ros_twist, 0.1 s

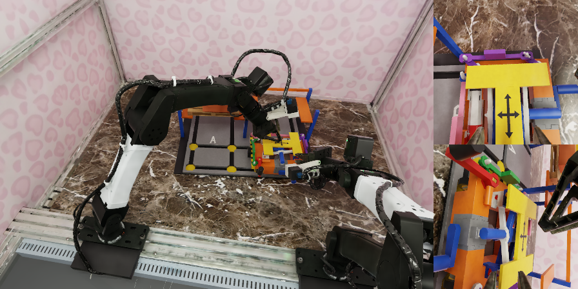R 266 -205 126, 62 61 -49, 52 15 84, 19. L 344 -136 142, 5 -68 -73, -100 -6 -1, 43. Camera -278 -32 746, 67 10 -74, 15 -99 0

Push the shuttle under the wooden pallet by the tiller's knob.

right_twist: {linear: {x: 0.000, y: 0.000, z: 0.000}, angular: {x: 0.00, y: 0.00, z: 0.00}}
right_gripper: {position: 0.020}
left_twist: {linear: {x: 0.000, y: 0.000, z: 0.000}, angular: {x: 0.01, y: 0.03, z: 0.01}}
left_gripper: {position: 0.043}
